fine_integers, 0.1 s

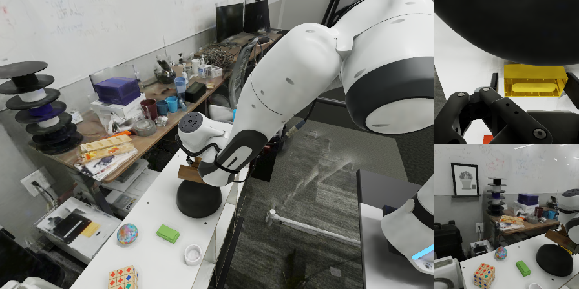R 637 -36 17, 6 -37 -93, 98 17 0, 75. Camera 356 477 633, 33 -70 -63, -90 -43 0
63661,-3583,1678,18146,21645,-3618,7529

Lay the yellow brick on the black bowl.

63792,-3535,1476,18147,21680,-3588,6116
